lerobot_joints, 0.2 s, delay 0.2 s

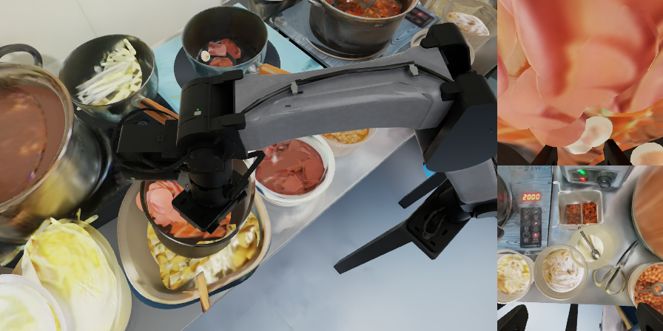R joints -13 75 98 -85 -6 -12, 267 -270 314, 46 2 -89, 1 -100 -1, 92. L joints 52 131 121 -75 -7 41, 264 612 99, -6 15 -99, 19 -97 -16, 39. Camera 111 665 591, 34 -29 -89, -64 -76 0
{"right_j1.pos": -12.7, "right_j2.pos": 75.4, "right_j3.pos": 97.6, "right_j4.pos": -85.1, "right_j5.pos": -6.0, "right_j6.pos": -11.9, "right_grip.pos": 100, "left_j1.pos": 52.4, "left_j2.pos": 130.8, "left_j3.pos": 120.6, "left_j4.pos": -74.8, "left_j5.pos": -7.4, "left_j6.pos": 40.9, "left_grip.pos": 43}

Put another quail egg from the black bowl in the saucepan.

{"right_j1.pos": -12.7, "right_j2.pos": 75.4, "right_j3.pos": 97.6, "right_j4.pos": -85.1, "right_j5.pos": -6.0, "right_j6.pos": -11.9, "right_grip.pos": 100, "left_j1.pos": 52.4, "left_j2.pos": 130.7, "left_j3.pos": 119.9, "left_j4.pos": -74.1, "left_j5.pos": -7.4, "left_j6.pos": 41.0, "left_grip.pos": 44}
